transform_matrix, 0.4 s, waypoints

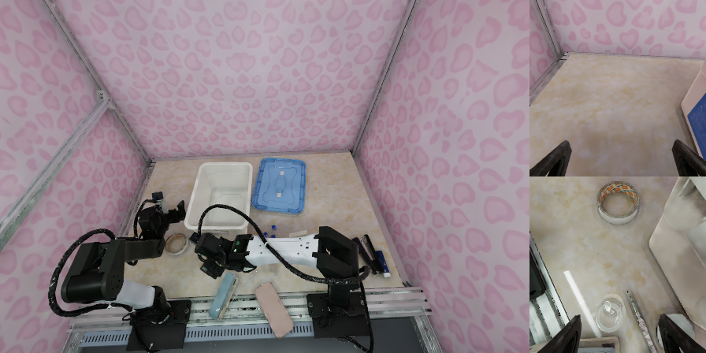R 142 118 126, 28 50 -82, 88 -48 0, 72. L 385 326 106, 94 3 -34, 5 -100 5, 95. Camera -136 -77 896, 63 0 -77, -4 -100 -3
right matrix: 0.393 0.876 0.281 0.142 0.715 -0.483 0.505 0.118 0.578 0.002 -0.816 0.126; gripper: 0.072
left matrix: 0.337 0.046 0.941 0.385 0.059 -0.998 0.028 0.326 0.940 0.047 -0.339 0.106; gripper: 0.095

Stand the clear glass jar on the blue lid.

right matrix: 0.394 0.875 0.282 0.131 0.714 -0.484 0.506 0.120 0.579 0.002 -0.815 0.053
left matrix: 0.336 0.046 0.941 0.385 0.059 -0.998 0.027 0.326 0.940 0.047 -0.338 0.106
